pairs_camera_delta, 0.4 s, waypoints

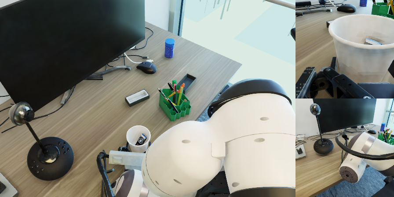R -34 173 905, 8 -53 85, 100 6 -6, 82. Camera 842, 0 -66 -75

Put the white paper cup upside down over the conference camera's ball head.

position x=+2 y=+0 z=+0 rotation rx=+0.1 ry=+0.1 rz=+0.0 grip=-1
